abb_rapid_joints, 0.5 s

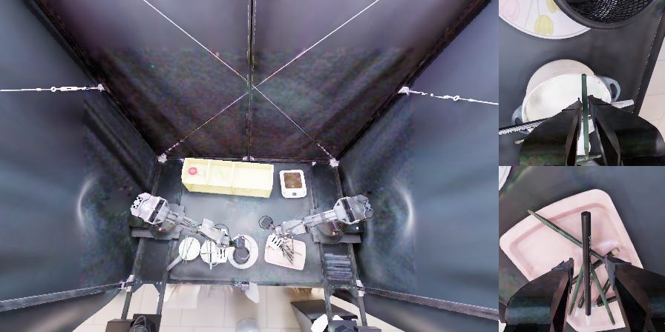R joints 12 -1 37 7 50 46, -96 -166 68, -12 5 -99, 79 -60 -13, 24. L joints -18 7 17 -14 65 -18, -160 132 115, -21 6 -98, -97 -10 20, 5. Camera -216 3 1248, 44 -1 -90, 2 -100 2
T_ROB_R: MoveAbsJ [12.3,-1.4,36.6,7.4,49.5,45.7], vmax, fine, tool0;
T_ROB_R: g_MoveTo 24.4;
T_ROB_L: MoveAbsJ [-17.7,7.2,16.8,-13.6,65.0,-18.5], vmax, fine, tool0;
T_ROB_L: g_MoveTo 4.8;

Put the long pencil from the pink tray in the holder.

T_ROB_R: g_MoveTo 24.5;
T_ROB_L: MoveAbsJ [-18.9,2.6,14.2,-14.0,56.3,-2.0], vmax, fine, tool0;
T_ROB_L: g_MoveTo 0.0;
